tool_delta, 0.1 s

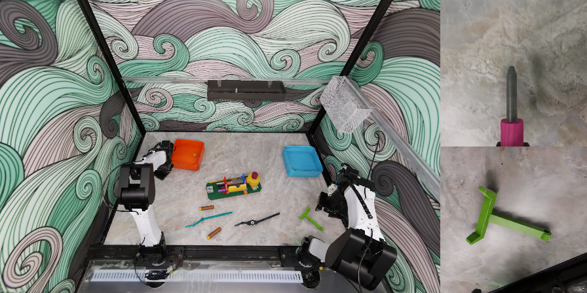R 447 762 283, 0 100 0, 87 0 -49, 50. L -311 847 509, -34 93 12, 43 4 90, 13. Camera 887, 0 76 65, 100 -1 0

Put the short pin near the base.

R500500500500500500501 L468495486494502503487
